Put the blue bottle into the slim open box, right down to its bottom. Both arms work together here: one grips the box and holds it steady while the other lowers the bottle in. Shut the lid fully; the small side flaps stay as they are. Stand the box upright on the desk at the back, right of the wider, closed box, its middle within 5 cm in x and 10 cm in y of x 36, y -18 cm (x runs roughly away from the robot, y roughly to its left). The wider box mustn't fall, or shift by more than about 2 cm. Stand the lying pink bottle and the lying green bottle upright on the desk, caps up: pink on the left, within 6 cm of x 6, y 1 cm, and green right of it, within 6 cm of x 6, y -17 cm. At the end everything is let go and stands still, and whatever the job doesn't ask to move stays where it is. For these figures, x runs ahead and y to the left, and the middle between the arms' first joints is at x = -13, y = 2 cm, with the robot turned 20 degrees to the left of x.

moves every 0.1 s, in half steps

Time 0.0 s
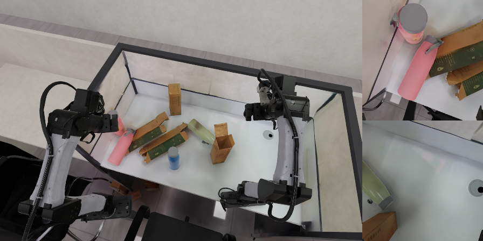C560 R581671356495588548600502507092 L428672345496589546600499509092

R486502497500494500500
R471502492503488501500
R445504486505478502500
R422498478510470503500
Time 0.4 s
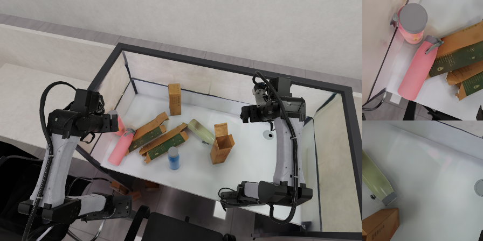C560 R576674355492588546599502513092 L428672345496589546600499509092

R427492480510472504500
R426492478511470506493
R420498478511468506493
R419500477509468507500
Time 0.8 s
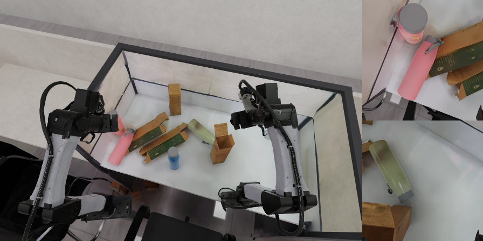C560 R564675351483586547595503530086 L428672345496589546600499509092

R418498473510466509500
R416498474510466509500
R422498473508468510500
R421500471508468510493
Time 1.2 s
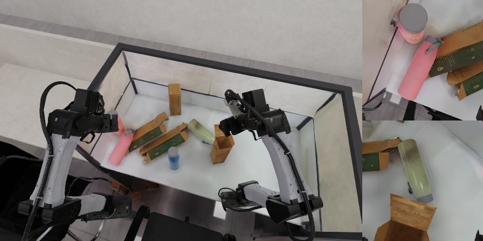C560 R552676347472584546588503548084 L428672345496589546600499509092

R418500468508468510493
R425500470506470510500
R426502467506472510500
R423508464506470510500
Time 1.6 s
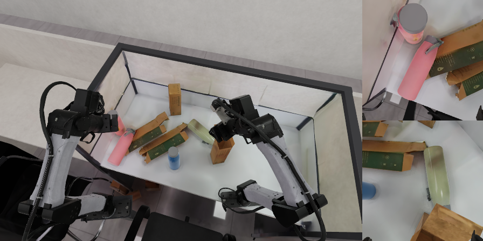C560 R538678342460581543576503565079 L428672345496589546600499509092

R427508465506470509500
R431512463504472509495
R427514463506470510495
R430516461504472509500
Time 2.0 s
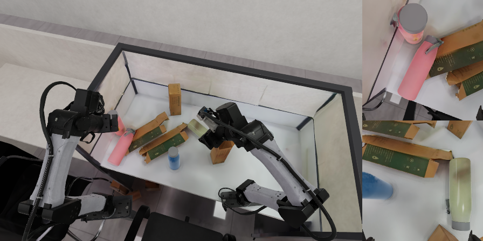C560 R528681337452579538565502576074 L428672345496589546600499509092

R431518459504470509500
R431522459505470511500
R433522458504470509500
R440520458503472507500
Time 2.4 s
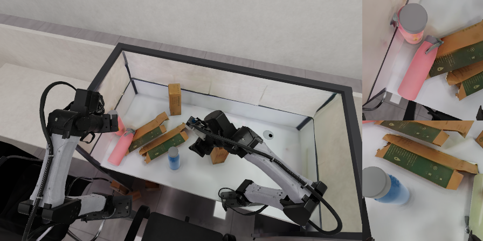C560 R517687332444577532551502586074 L428672345496589546600499509092

R448516463503476507500
R457514468503478507500
R463512474502482506500
R469508476502484506500
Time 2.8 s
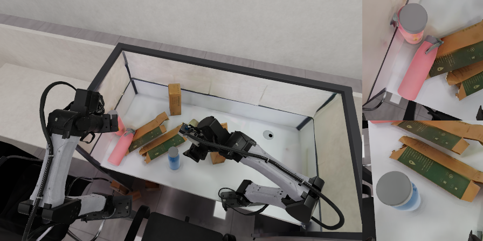C560 R511690328440575528543501590074 L428672345496589546600499509092

R472506479502486506500
R481502484502490504500
R483500485500490504500
R481500486502490504500
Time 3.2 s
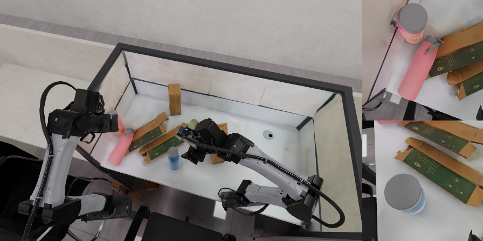C560 R509691326438574526539500592074 L428672345496589546600499509092

R479504485502490504500
R476504484500488504500
R480504487499490503500
R484500487499492503500
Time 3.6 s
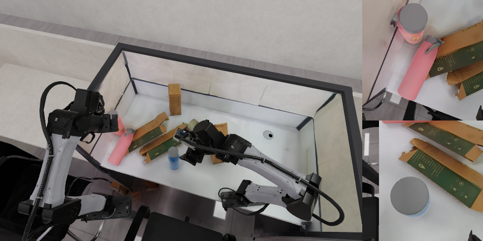C560 R507692325437574524536500593074 L428672345496589546600499509092

R487498490500494504500
R490496491500496504500
R492496490
R492494490
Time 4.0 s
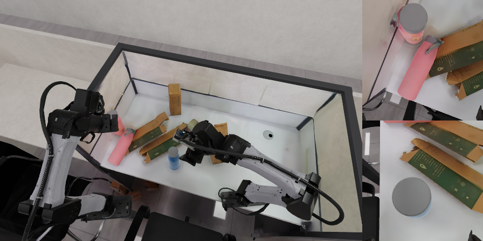C560 R506692325437574524535500593074 L428672345496589546600499509092

R493494492
R493494492
R493494492
R493494492
R493494492
R493494494
R496496495
R497496497
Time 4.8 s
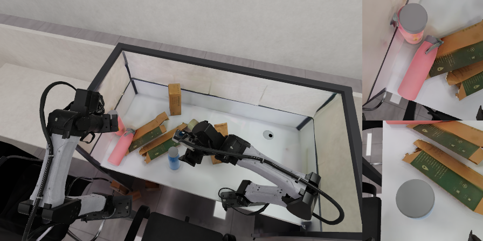C560 R506692324436573523534501594074 L428672345496589546600499509092

R497496497
R499496498
R499496498
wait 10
R493504499
R487508499
R477522501
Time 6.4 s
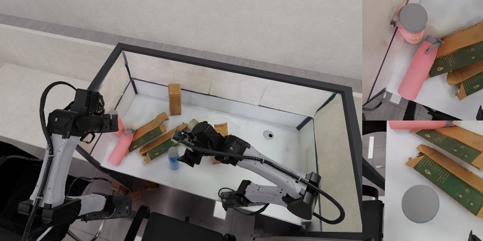C560 R504691324434571523533501594074 L428672345496589546600499509092

R470536506
R481538508499502492500
R485540510499504492500
R484534515500504496500
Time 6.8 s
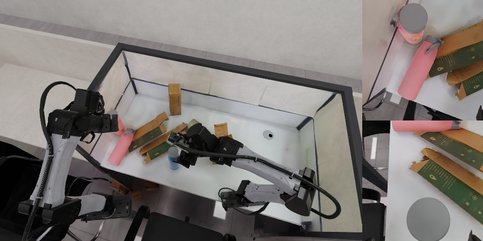C560 R498695324432570521532502595074 L428672345496589546600499509092

R484538515500504494500
R490536513499504492500
R491530510501504493500
R494526511501504493500
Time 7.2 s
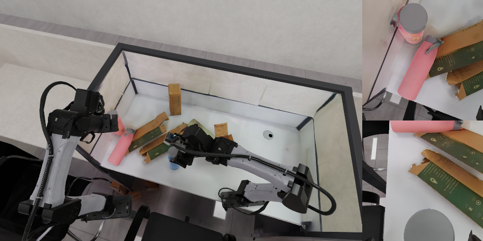C560 R496698324433571521531502595074 L428672345496589546600499509092

R494528511501504493500
R494530513501504493500
R496528510500504494500
R497526510500504494500
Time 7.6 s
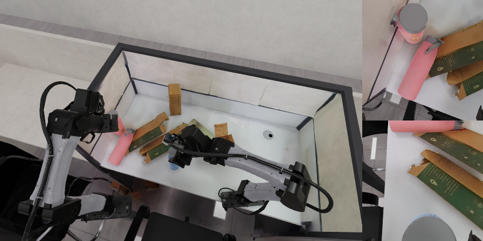C560 R495700325433571521532502595074 L428672345496589546600499509092

R499522509500504494500
R501518508501504493500
R503516507501504493500
R503516507501504493500
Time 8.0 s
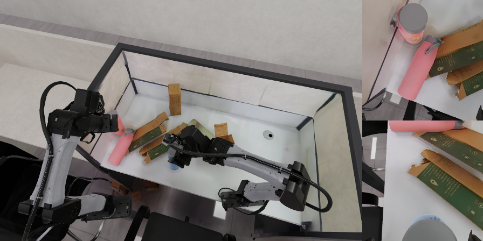C560 R494700325433571521532502595074 L428672345496589546600499509092

R504516509501504493500
R504514509501504493500
R503514507501504493500
R503514507500504496500
R503514507500504496500
R504514509500504494500
R504514509501504493500
R504514509502504495500
R504512509502504495500
R504512509502504495500
R504514509501504493500
R504514509501504493500
R503512507500504496500
R503512507500504496500
R503512507500504496500
R503512507502502495500
R503512507501502493500
R503512507502502495500
R503510507
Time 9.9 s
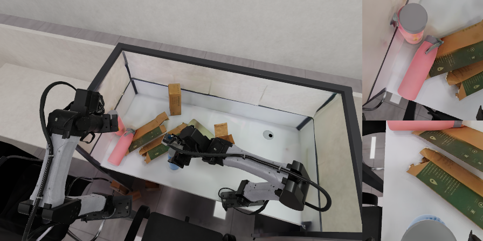C560 R494701325434572521532502595074 L428672345496589546600499509092

R505510507
R505508507
R506514510
R507516512
R507516512
R507512512
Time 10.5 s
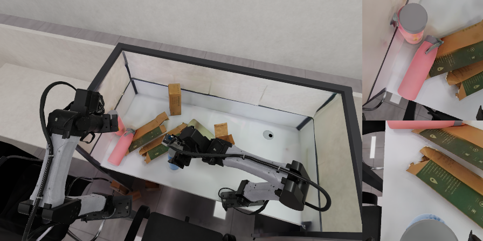C560 R494702325434572521532502595074 L428672345496589546600499509092

R505508511502502495493
R505508511502502495493
R505508511502502495487
R505508511503502497487
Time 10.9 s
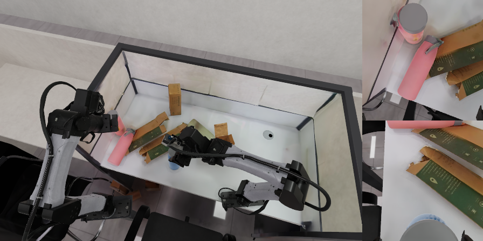C560 R494702325434572521532502595060 L428672345496589546600499509092

R505508511503502497487
R506508510502502495487
R506508510500502496487
R506508510500502496487
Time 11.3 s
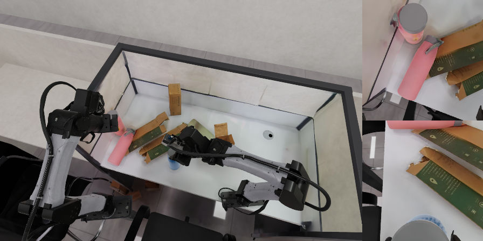C560 R494702325434572521532502595044 L428672345496589546600499509092

R506508509502502495487
R506508510502502495487
R506508510502502495493
R506508510502502495493
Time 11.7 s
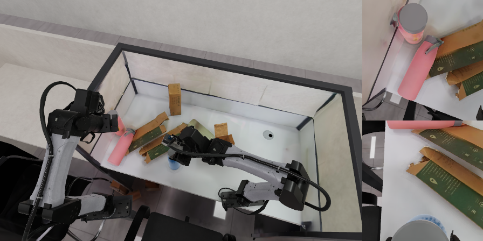C560 R494702325434572521532502595044 L428672345496589546600499509092

R506500510502502495493
R506492510
R507470512 L513504501504506498500
R506448515 L527506502505510496500
R509430533504508500490 L552512500510520492500
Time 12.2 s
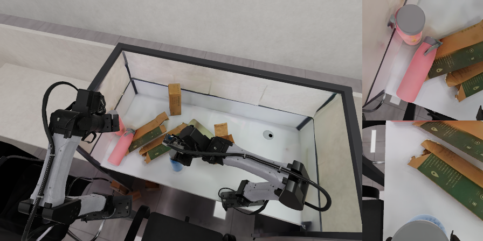C560 R496700324437575519533503594044 L430674346498588547600499507092

R511416554507514506490 L576514497514530488500
R511428554507514506490 L568510492513526488500
R520436561506516504490 L566510488510526487500
R530442568503520501490 L569512489513528488500
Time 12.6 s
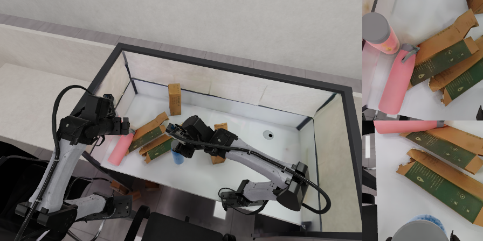C560 R499692332439575525541503591044 L441676347509584553600493493092

R535438576503522503490 L575516489512530487500
R539434575504520505490 L576516486512532487500
R544436571504520505490 L577516488513532488500
R546436570504518505490 L578516485513532488500
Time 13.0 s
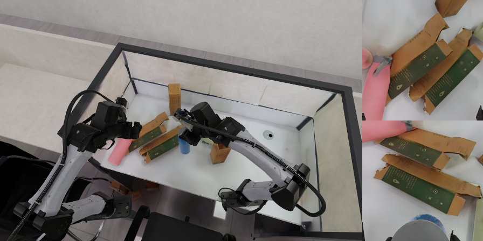C560 R507685343443575533554504584044 L453679347523579557597488477092

R548436565504518505490 L578516485513532488500
R552438563504518505490 L578516484514532488500
R555438560504516505490 L578516484514534488500
R558438558504516505490 L577516482513534488500
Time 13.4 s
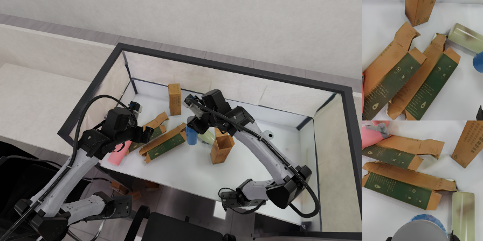C560 R517679353447575539564505577044 L466682347538571559591484462092

R559440554506518504490 L577516482513534488500
R560440551506518504490 L578516479513534488500
R564442547506518504490 L577516477513534490500
R569442548504518505490 L577518477513534490500
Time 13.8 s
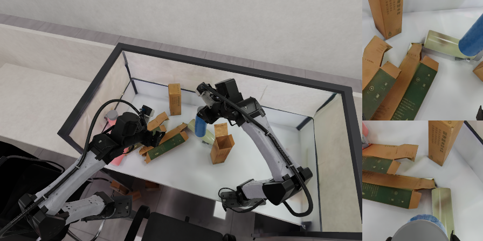C560 R528672361452575546574506568044 L479684346552563558582481446092

R570444545504518505490 L577520477513534490500
R570444540506518504490 L577526477512534493500
R571446536506518504490 L577532477510534494500
R573446535506518504490 L576532475510534494500
